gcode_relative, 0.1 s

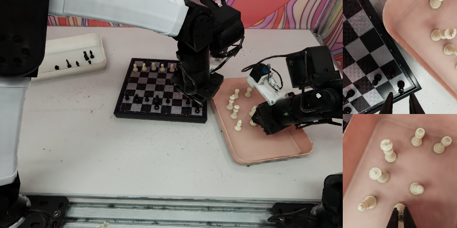R 243 -213 34, 50 29 -82, 51 -86 0, 8. L 271 -64 68, 22 -14 -96, -56 -83 0, 18. Camera -141 -8 483, 66 2 -75, 3 -100 0

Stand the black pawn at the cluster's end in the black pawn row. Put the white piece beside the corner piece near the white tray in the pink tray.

T1 G91 G1 X0.0 Y0.0 Z0.0 A0.0 B0.0 C0.0 S2.9
T2 G91 G1 X-0.2 Y0.1 Z-3.2 A0.0 B0.0 C0.0 S17.4
